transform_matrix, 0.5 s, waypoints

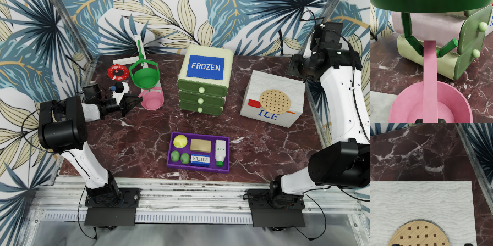R 388 -369 287, 61 -19 -77, -30 -95 -1, 50. L 388 231 116, 41 -89 -19, -91 -42 -1, 10. Camera -127 11 844, 48 3 -88, 1 -100 -2
right matrix: 0.736 -0.303 0.605 0.388 -0.239 -0.953 -0.186 -0.369 0.633 -0.008 -0.774 0.287; gripper: 0.050
left matrix: 0.066 -0.909 0.412 0.388 -0.177 -0.417 -0.892 0.231 0.982 -0.014 -0.189 0.116; gripper: 0.010

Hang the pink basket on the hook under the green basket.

left matrix: 0.084 -0.907 0.414 0.387 -0.177 -0.422 -0.889 0.231 0.981 0.001 -0.195 0.114; gripper: 0.030
